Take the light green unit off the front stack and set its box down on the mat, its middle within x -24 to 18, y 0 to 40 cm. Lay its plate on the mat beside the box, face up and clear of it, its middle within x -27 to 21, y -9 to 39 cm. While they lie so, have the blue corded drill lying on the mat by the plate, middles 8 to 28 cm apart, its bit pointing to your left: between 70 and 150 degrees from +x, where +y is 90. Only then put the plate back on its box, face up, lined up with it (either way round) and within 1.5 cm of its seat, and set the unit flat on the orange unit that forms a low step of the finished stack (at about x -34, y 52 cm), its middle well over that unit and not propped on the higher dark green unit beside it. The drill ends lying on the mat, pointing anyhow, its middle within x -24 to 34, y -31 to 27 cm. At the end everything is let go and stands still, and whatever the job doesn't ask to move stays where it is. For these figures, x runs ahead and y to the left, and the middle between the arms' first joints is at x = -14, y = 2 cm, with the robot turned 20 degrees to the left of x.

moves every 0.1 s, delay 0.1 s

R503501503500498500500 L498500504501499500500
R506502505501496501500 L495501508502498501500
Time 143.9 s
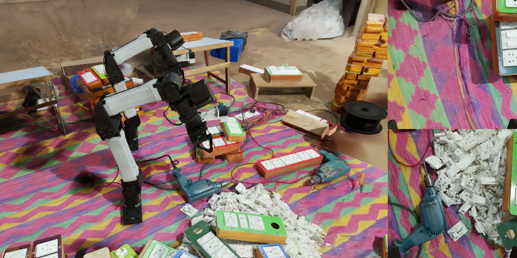C533 R513650463546588509519500402095 L485650599545589510520501402095

R513504512502491501500 L489502518504495502500
R519504518503486502500 L482502527506493502500
R524503526505480500500 L474503534508491504500
R527500531507477499500 L470502536511491504500
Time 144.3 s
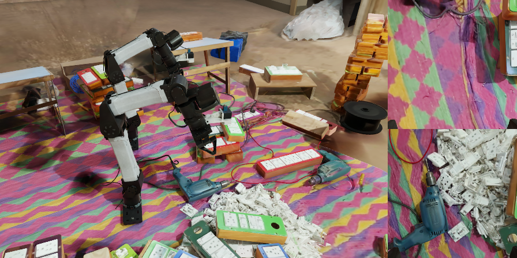C533 R518654466540591513527502404095 L482652605542589515527503404095

R521498529507479498500 L473499530511493504500
R521498531508479497500 L470499529511493504500
R521499532508478497500 L468498531511493505500
R519498530508480497500 L469499528510493505500
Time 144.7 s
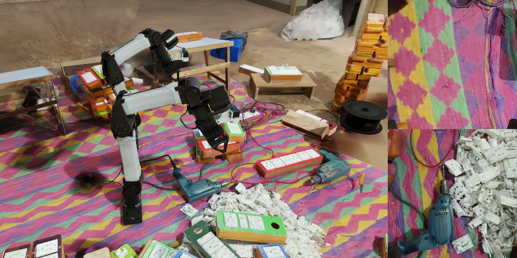C533 R525657473535590525543508410095 L473652615536590525536511407095

R521500532508479497500 L467499527510493506500
R520502533509478497500 L465499526510492507500
R518500531509479497500 L467499524510493507500
R518502533510479497500 L464498522510493508500
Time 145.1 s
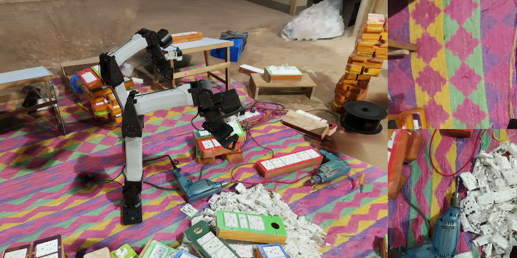C533 R531660480530589536558513420095 L463653623528590534544519412095

R517502535510478496500 L461499522510492509500
R515501533510480496500 L463499519509492508500
R515503534511479496500 L460498518508492509500
R516504535512478496500 L458498517508492510500
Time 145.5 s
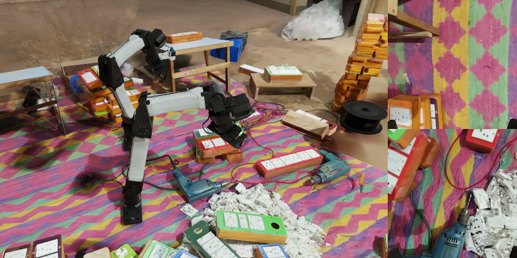C533 R536663487523586546571517432095 L453654628518589541550527418095

R514502533511480496500 L461498515507492509500
R514504535512479496500 L459499511507492510500
R512505537513479496500 L456499510507492511500
R511503533513481496500 L460498508506492510500
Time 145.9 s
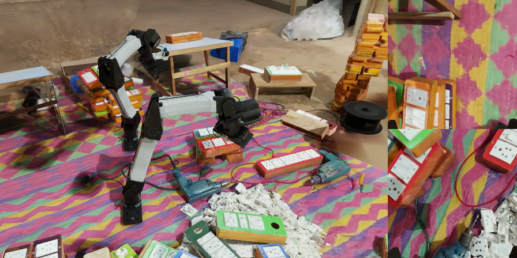C533 R542667495516581556582520447095 L441655632507589546556534425095

R511507537515479496500 L460497506506493511500
R512509540517477495500 L462498505505493511500
R513512545519475494500 L465498503504494510500
R512515548520475494500 L472497502504495508500
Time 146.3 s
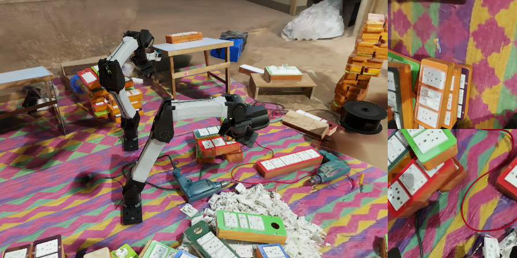C533 R547673505507575566591523465095 L430655633495588548560541431095

R506507536516481496500 L483496501503498506500
R504505535518482495500 L489497501503499505500
R504505536519481494500 L493497501503500504500
R502503530517485495500 L493497501502499503500
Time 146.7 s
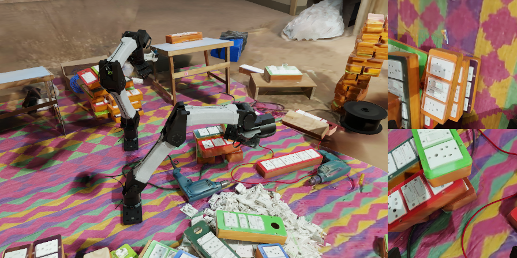C533 R550679514498566575596521484095 L427655634492587548559543432095

R501508531517485496500 L494497500502499503500
R499508530517486497500 L494497500502499502500
R500508529517486497500 L494497500502499502500
R499505523514489499500 L494497500502499502500
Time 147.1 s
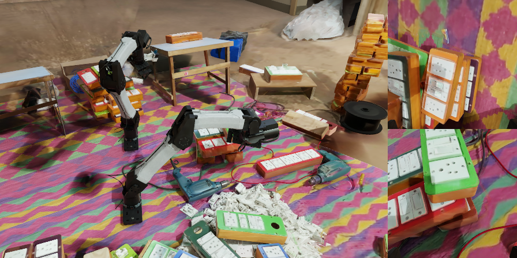C533 R552684521491558581599517499095 L427655634491587548559543432095

R497502520513490499500 L494497500502499502500
R496499518513492499500 L494497500502499502500
R495499517513492500500 L495497500502500502500
R494501517512493501500 L497497500
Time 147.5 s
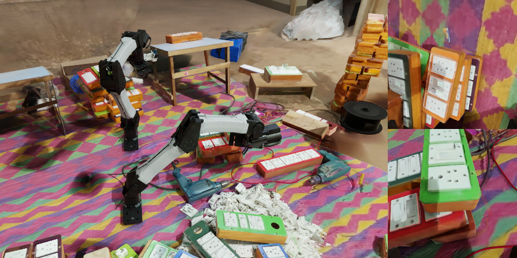C533 R553687525487552584599513507095 L426655634490587549559544433095

R495502516511494502500 L498499500
R495500513509495502500
R495500512509495502500
R496500512510495501500
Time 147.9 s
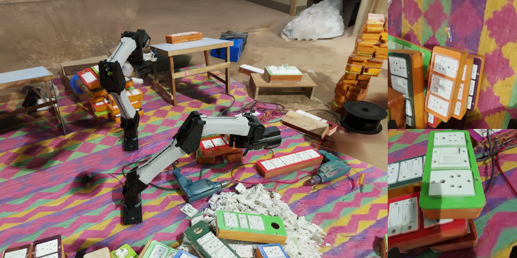C533 R553689528485549586599511511095 L425655634490586549559545433095

R496500512510495502500
R495499511508496502500
R495497509507497503500
R494495508506497503500
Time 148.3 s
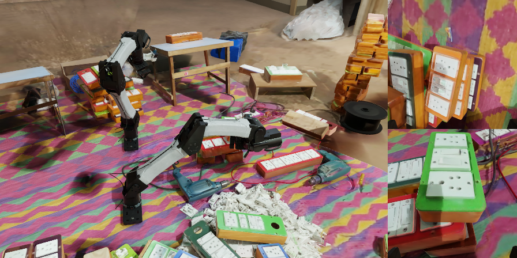C533 R553690529483547587599510514095 L425655634490586550559546433095

R494495507506498504500
R495495507506498504500
R494496506506498504500
R494496506506498504500
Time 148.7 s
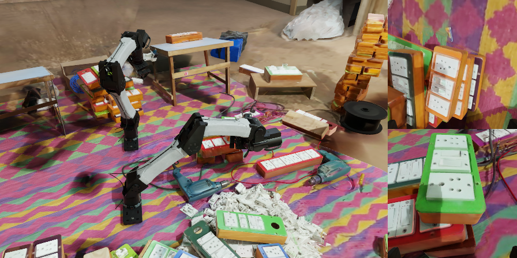C533 R553690529483546587599509514095 L425655634490586550559546433095

R494497506506498504500
R494497506506498505500
R494497506505498505500
R494497506505498505500
R494497506505498505500
R493497506505498505500
R493497506505498505500
R489490509506499506500
R485483512506499507500
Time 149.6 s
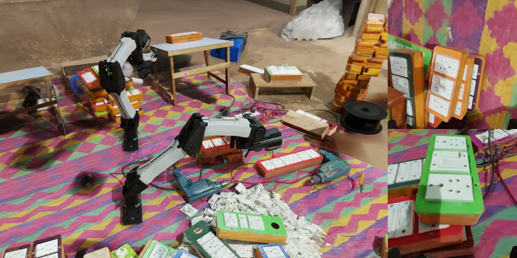C533 R554690529484546587599508514095 L425655634490586550559546433095

R483486516507499508500
R483484518508499508500
R485482517508499506500
R488479516509500505500
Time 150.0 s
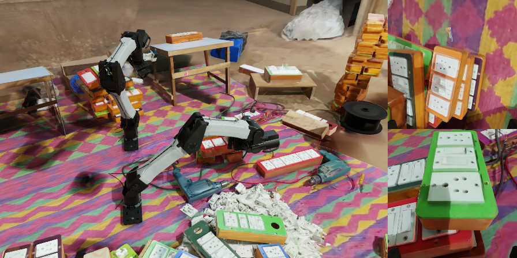C533 R550694533480544587598515515095 L425655634490586550559546433095

R490476513508500503500
R491474510508500503500
R495477507507500501500
R496481505505499500500
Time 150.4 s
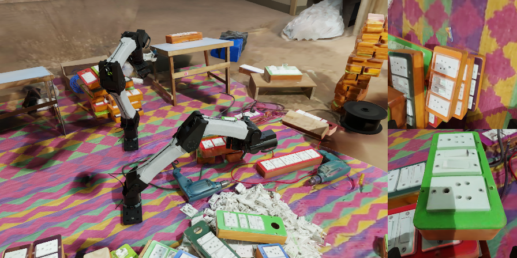C533 R550695535480542588598516514095 L425655634490586550559546433095

R497484503504499500500
R497485503503499499500
R499488502503500499500
R500490502502500499500
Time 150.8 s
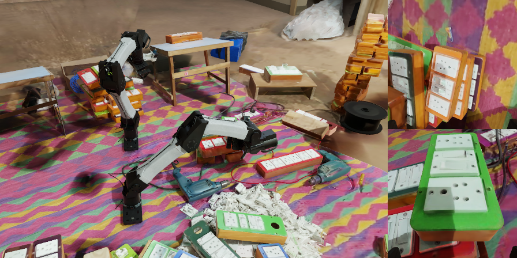C533 R551695535481542589598515514095 L425655634490586550559546433095

R500493501501500499500
R498493501
R497492501
R496492501
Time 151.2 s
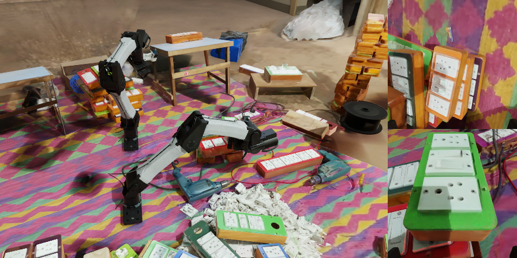C533 R552695535483543588598512514095 L425655634490586550559546433095

R496491501
R496491501502499502500
R496491501502499502500
R496491501502499502500
R496491501502499502500
R496491501502499502500
R496493501502499502500
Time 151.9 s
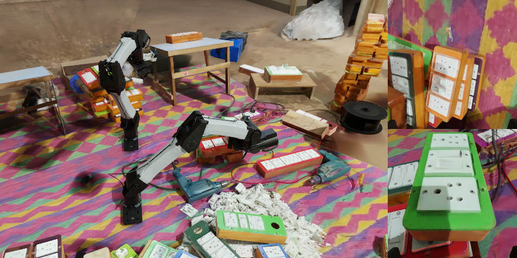C533 R552695535483543588598512513095 L425655634490586550559546433095

R495494501502499503500
R495494501502499503500
R495494501502499503500
R496494501502499502500
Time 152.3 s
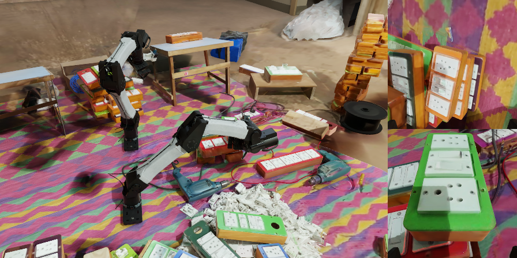C533 R552695535482544588598512513095 L425655634490586550559546433095

R496494501502499502500
R496494501502499502500
R496494501502499502500
R496494501502499502500
R496494501502499502500
R496494501
R497495501
